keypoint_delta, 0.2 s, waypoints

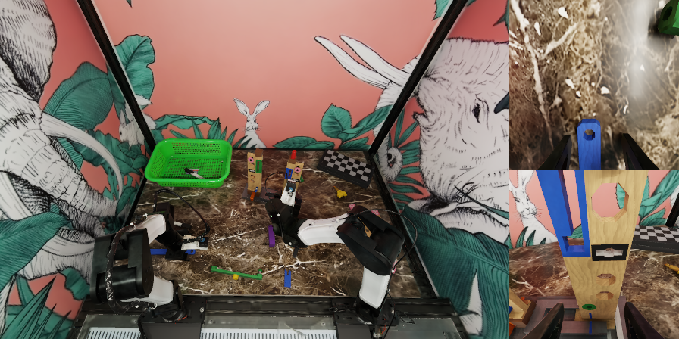R 139 748 505, 24 24 94, 97 4 -25, 57. L -244 865 310, 26 97 -3, -1 -2 -100, 48. Camera 879, 1 77 64, 100 -1 0

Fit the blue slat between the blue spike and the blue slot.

R500500500504500499496500501 L501500503501502511500498502
